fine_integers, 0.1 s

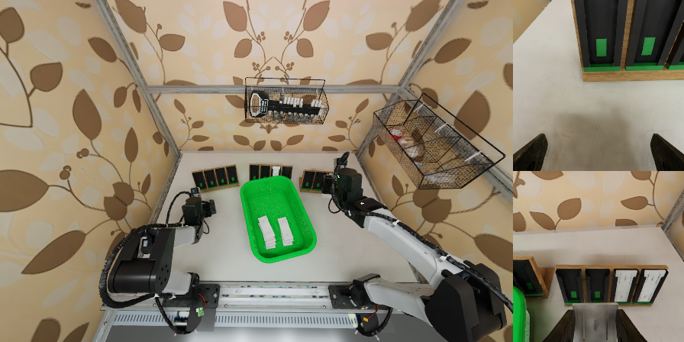R 397 -242 206, 87 -7 -48, -9 -100 -1, 38. L 361 340 43, 80 19 -56, 22 -97 -2, 94. Camera -47 61 792, 63 1 -77, 1 -100 -1
39674,-24241,20644,26679,-1192,15801,3798,36061,34016,4338,-26611,-2905,-14033,9440

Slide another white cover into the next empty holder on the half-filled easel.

43628,-24739,22193,25349,-1056,17574,3398,36080,34016,4365,-26604,-2901,-14046,9440
